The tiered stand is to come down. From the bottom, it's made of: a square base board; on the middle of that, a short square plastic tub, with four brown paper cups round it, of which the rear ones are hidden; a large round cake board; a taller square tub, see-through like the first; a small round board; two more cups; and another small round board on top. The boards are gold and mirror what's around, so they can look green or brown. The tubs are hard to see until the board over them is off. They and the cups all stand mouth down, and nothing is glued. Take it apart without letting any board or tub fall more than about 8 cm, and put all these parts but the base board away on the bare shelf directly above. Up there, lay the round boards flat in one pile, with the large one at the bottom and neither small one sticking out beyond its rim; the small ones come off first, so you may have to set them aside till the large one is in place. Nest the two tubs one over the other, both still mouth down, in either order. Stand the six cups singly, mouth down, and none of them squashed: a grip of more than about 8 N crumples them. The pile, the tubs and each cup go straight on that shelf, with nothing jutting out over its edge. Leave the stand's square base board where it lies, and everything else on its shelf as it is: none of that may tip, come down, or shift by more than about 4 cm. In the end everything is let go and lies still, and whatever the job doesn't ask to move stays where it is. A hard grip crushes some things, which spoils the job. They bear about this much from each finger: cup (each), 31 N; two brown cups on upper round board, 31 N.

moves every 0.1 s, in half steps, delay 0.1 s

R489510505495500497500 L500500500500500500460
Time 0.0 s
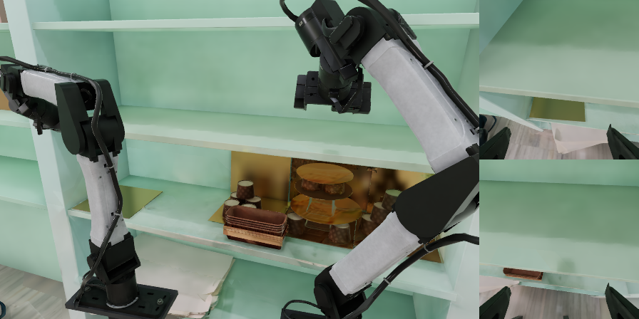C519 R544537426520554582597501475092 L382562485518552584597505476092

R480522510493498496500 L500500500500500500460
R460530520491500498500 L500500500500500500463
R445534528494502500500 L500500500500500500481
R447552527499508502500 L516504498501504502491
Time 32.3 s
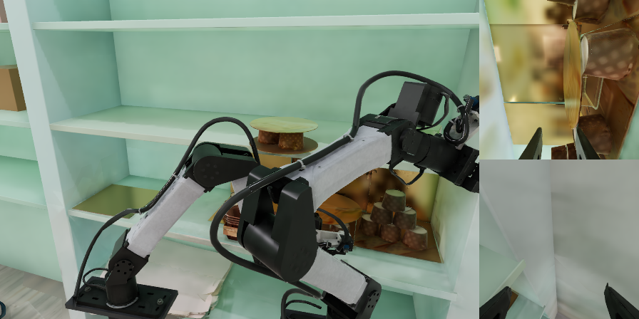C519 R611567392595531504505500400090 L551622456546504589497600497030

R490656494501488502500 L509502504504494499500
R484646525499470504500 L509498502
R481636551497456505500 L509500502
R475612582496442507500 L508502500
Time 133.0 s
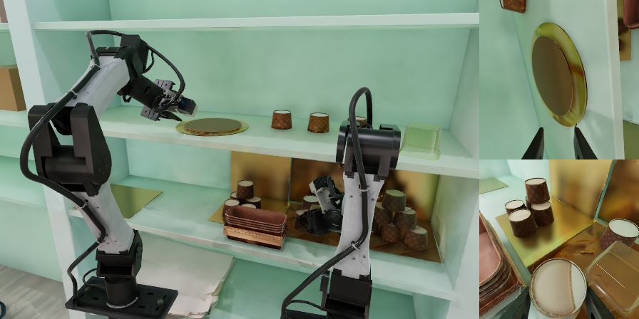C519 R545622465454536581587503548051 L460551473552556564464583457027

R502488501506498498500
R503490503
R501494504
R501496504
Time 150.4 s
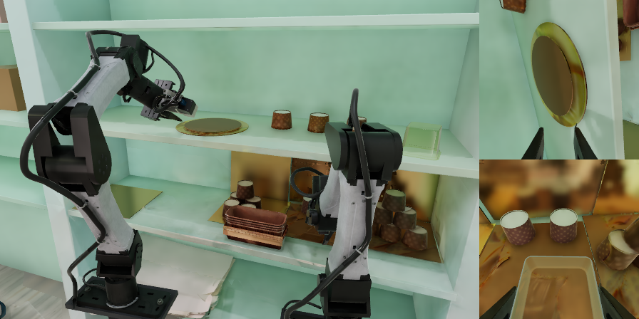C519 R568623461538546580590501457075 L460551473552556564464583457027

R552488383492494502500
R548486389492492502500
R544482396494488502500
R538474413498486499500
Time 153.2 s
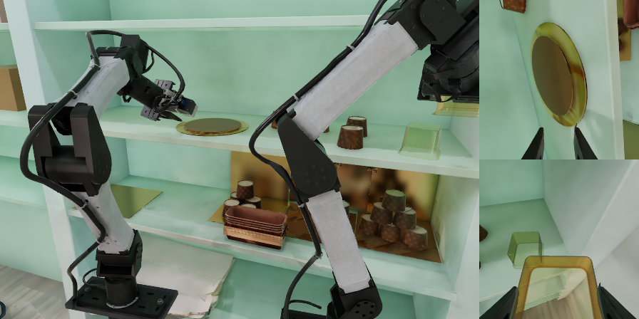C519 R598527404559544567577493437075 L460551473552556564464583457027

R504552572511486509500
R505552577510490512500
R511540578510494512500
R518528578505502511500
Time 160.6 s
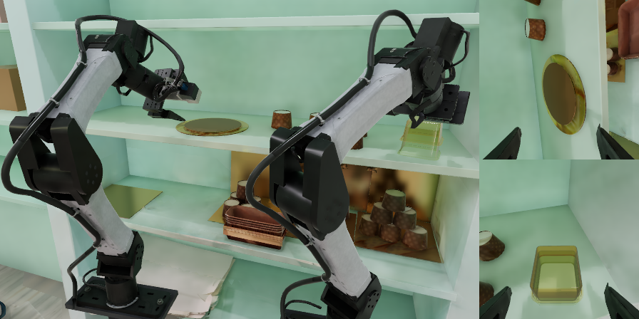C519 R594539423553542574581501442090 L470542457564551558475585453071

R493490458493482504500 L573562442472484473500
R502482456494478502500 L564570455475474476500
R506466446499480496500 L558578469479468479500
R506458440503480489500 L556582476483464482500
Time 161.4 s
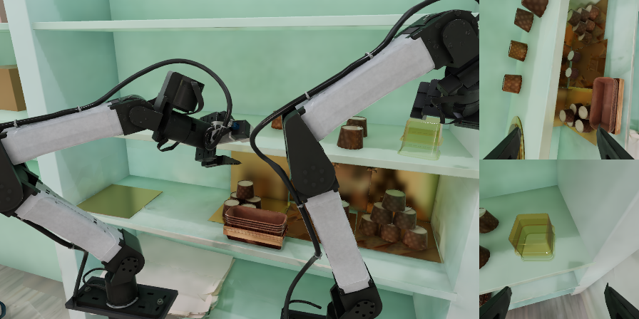C519 R598538404546549574584503445090 L503567436574541553495583444071

R492482508502490491500 L576616483498456486500
R493484506503494495500 L576616483500458485500
R495486504 L580604504496454478500
R495488504 L584588524492452471500
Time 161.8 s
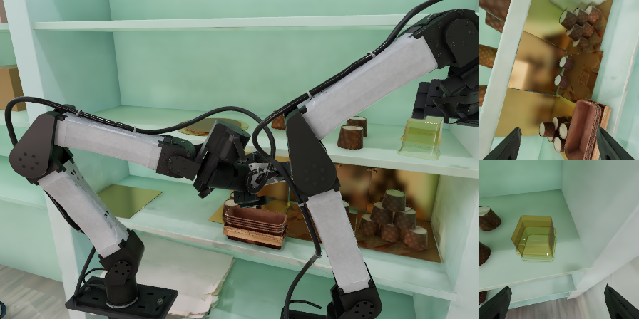C519 R597537405545548575586500448090 L522585430570535563510582444071

R497490503 L588590548484454467500
R499494502 L592594555480458464500
L596580577474458458500
L597558602469456448500
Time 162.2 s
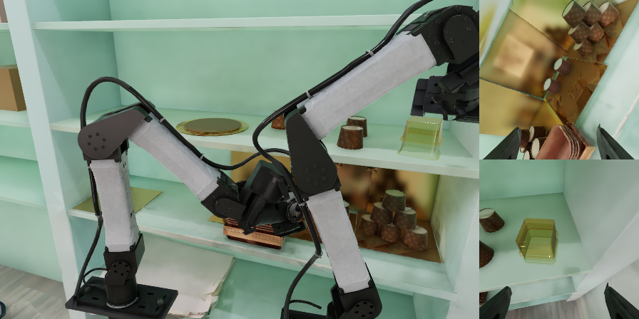C519 R596535405545546576586499449090 L540603437562531572533574441071

L592540620467456441500
L588536627466458437500
L585542626466460437500
L587548623466462439500
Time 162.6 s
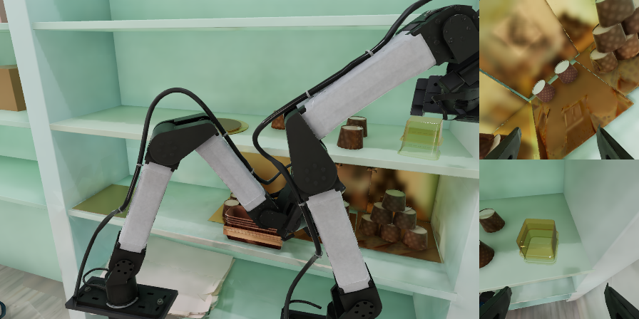C519 R596535405545546576586499449090 L555612458551527582564551443071

L585548619468462438500
L583544618470464436500
L570536601476468442500
L557532586479472448500
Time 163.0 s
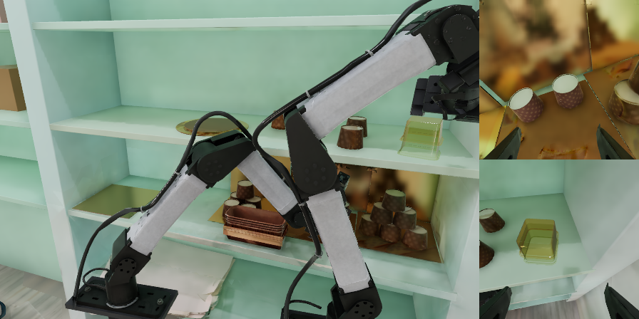C519 R596535405545546576586499449090 L569620478543526587585522452071

L542520553484482459500
L533510530489488468500
L518504514492492479500
L510502507496494487500
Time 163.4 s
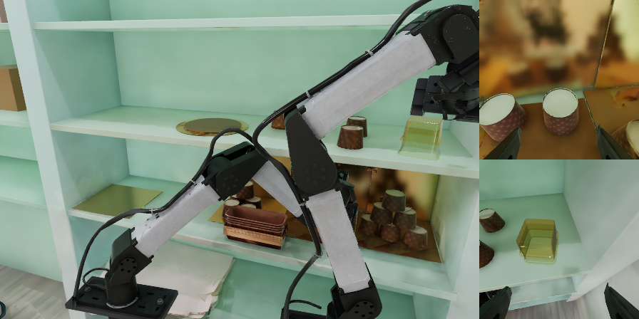C519 R596535405545546576586499449090 L575622484541525588590505457071

L502506506498496492500
L502510506
L502510506
L502510506
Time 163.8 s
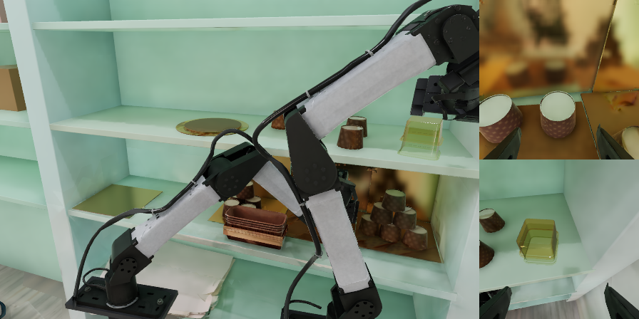C519 R596535405545546576586499449090 L576622484541524588590503457071

L500508506
L499502504
L499496504
L499494504
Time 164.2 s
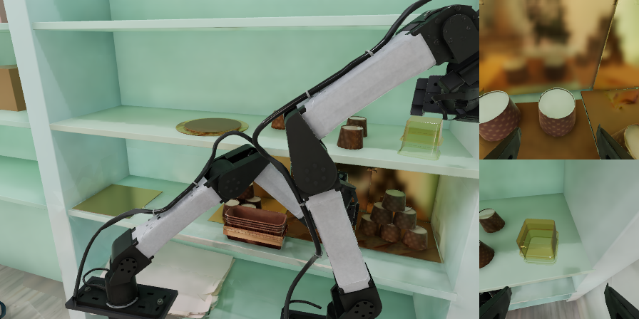C519 R596535405545546576586500449090 L576623484541525588590502457071

L497498503
L497500503
L497500503
hold
hold
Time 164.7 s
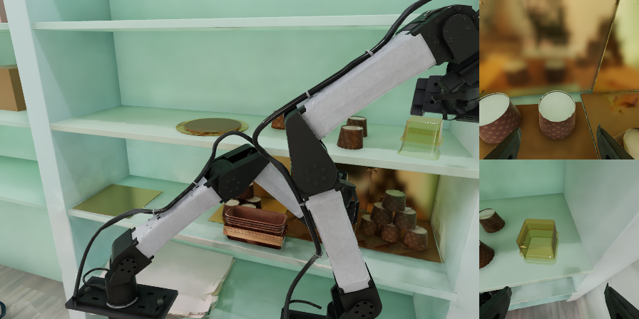C519 R596535405545546576586500449090 L576623485541524588591501458071

hold
hold
L501508512
L505514524499502498500
L507524533
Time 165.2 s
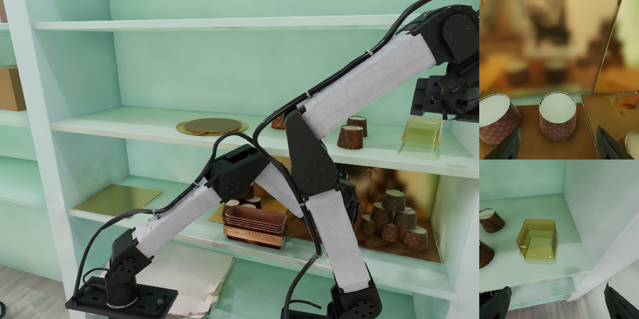C519 R596535405545546576586500449090 L576623486540524589591501459071

L512532536500506500500
L519536532499510502500
L525538528498514507500
L528532527500516506500
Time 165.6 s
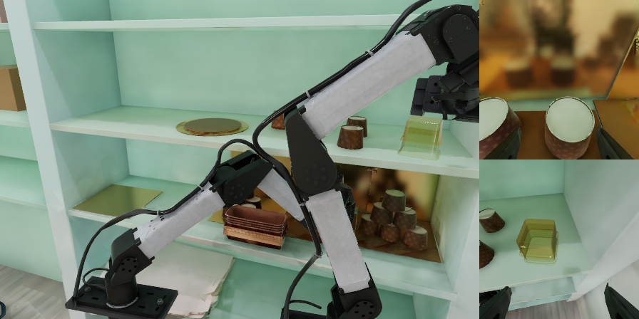C519 R596535405545546576586500449090 L576629494539524589592500460071

L529530529500516506500
L528522519499516504500
L529514506501514504500
L524506495501512504500
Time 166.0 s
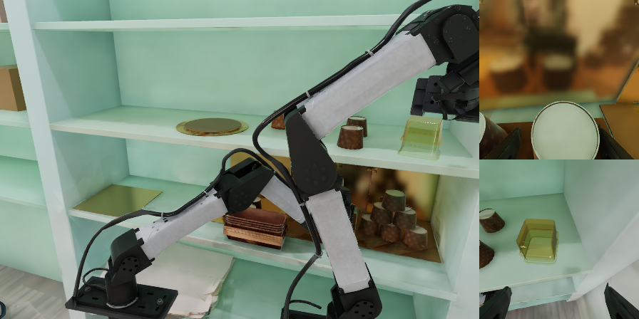C519 R596535405545546576586500449090 L579633499542524588590500457071

L520502490499512504500
L514504490499510504500
L514504490499510504500
L512502490501508504500
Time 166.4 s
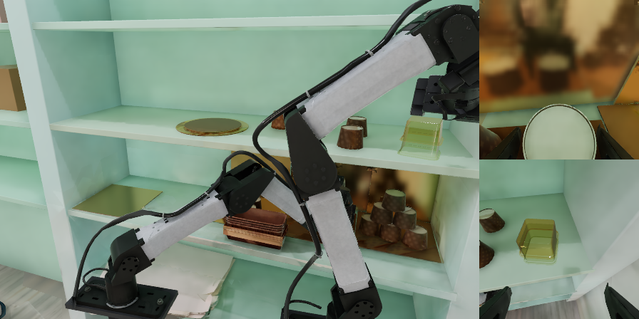C519 R596535405545546576586500449090 L580633499543524587590500456071

L512502490501508504500
L510502491501506504500
L509502493
L505502495
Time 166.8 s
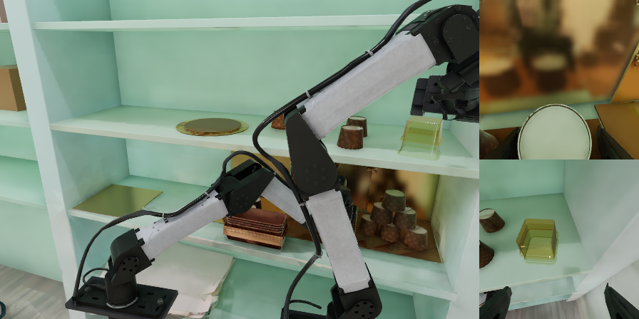C519 R596535405545546576586500449090 L581633499545524586589502454071

L503504495
L499504498
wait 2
L499502498498500501495
L498502501498500501495
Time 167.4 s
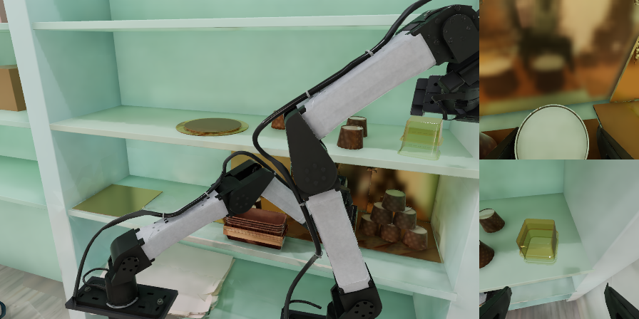C519 R596535405545546576586500449090 L581633499545524586588502453069

L498500501499500498495
L500498500499500498495
L499500498499500498495
L500498500499500498495
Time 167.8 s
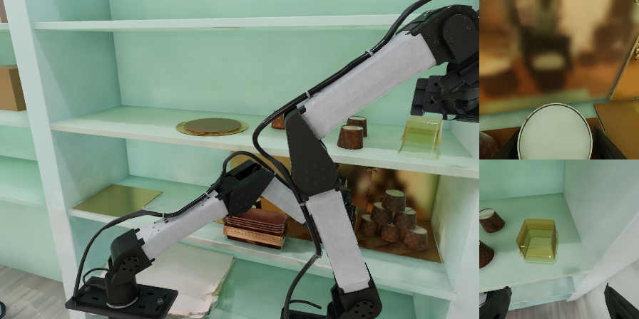C519 R596535405545546576586500449090 L581633499545524586588503453062

L500500500499500498495
L500500500499500498495
L499500498500500500495
L498500501500500500495
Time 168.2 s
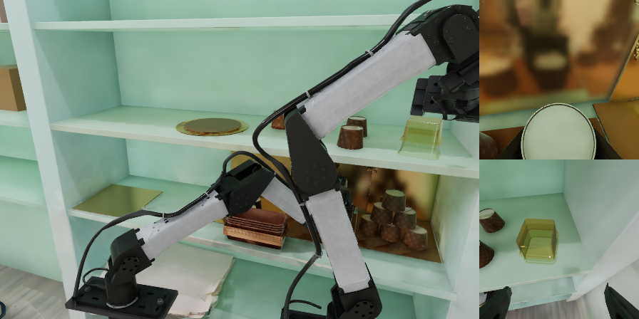C519 R596535405545546576586500449090 L581633499545524586588502453056

L498500501500500500495
L499500498500500500495
L499502498498500501495
L498502499498500501495
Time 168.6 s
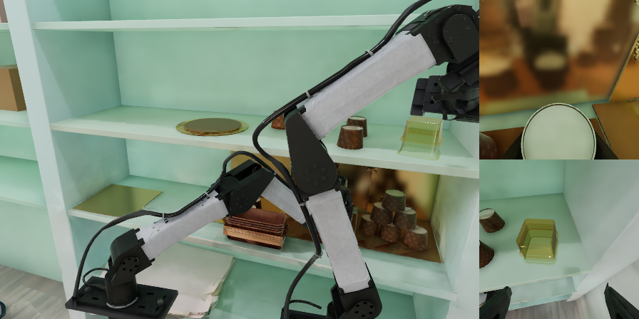C519 R596535405545546576586500449090 L581633499545524586588502453052

L498502501500500500509
hold
hold
hold
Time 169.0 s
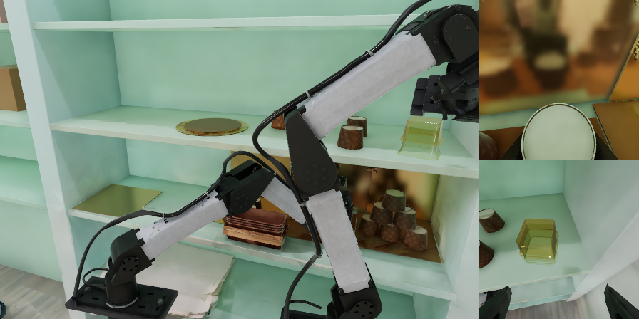C519 R596535405545546576586500449090 L581633498545524586588502453052

L502468491503496495500
L506436484504494491500
L492436471502484493500
L479436456501476498500
L473432447501470498500
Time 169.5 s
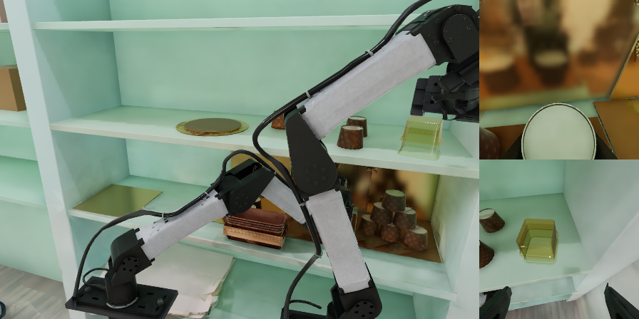C519 R596535405545546576586500449090 L580633495541526587590503456052

L469428448501468498500
L471424471504470493500
L477420492506474486500
L483426505508480485500
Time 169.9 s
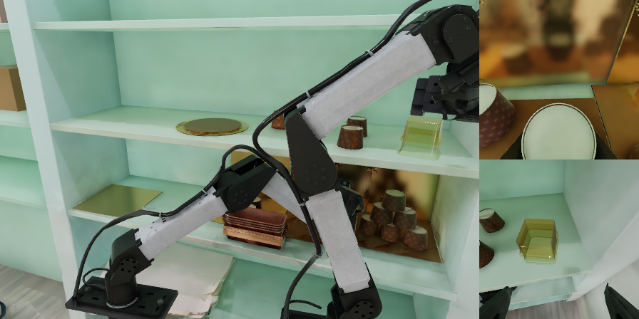C519 R596535405545546576586500449090 L576631488531529591594506466052

L489434505507486488500
L495436504506490490500
L496438501506492490500
L499436502506494490500
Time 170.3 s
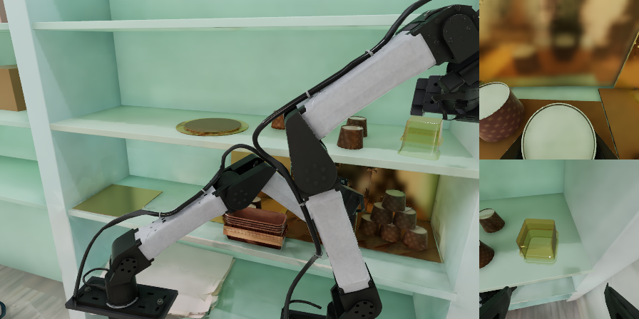C519 R596535405545546576586500449090 L575631489528528592595506469052

L501434502507494490500
L502442501506496490500
L502462499504496493500
L503484497
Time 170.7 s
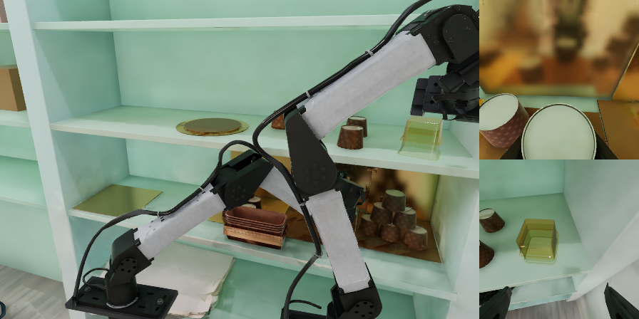C519 R596535405545546576586500449090 L574623490526525593596503472052

L505496496
L505500496
L506498498
L504500501
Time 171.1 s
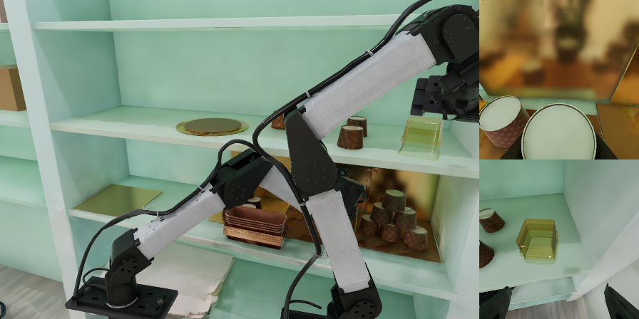C519 R596535405545546576586500449090 L575623489526524593596502473052

hold
L501506502
L500508500
L500508500
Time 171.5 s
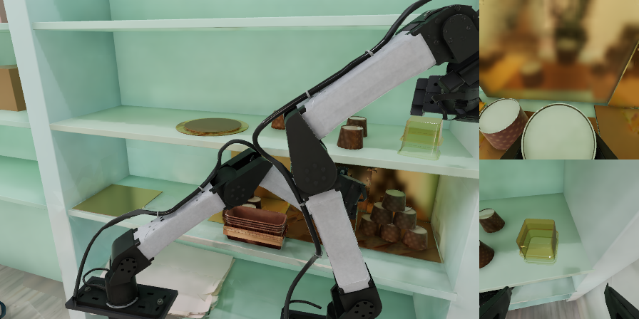C519 R596535405545546576586500449090 L575622489526524594596501473052

L500508500
L500508500
L498504484499506502500
L497498468498512501500
L480494445499518502500
L470480430499524502500
L457466412497530503500
